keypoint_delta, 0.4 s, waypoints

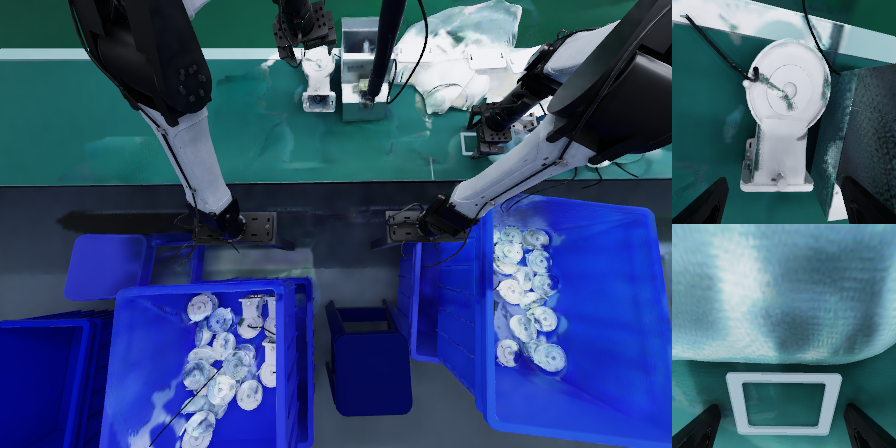R 395 563 338, 0 100 1, 1 1 -100, 90. L -55 448 495, 14 96 23, 98 -17 14, 83. Camera 961, 1 98 17, 100 -1 0

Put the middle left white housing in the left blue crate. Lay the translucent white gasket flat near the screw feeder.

R501504499497501503496500494 L507507504514494496504499518
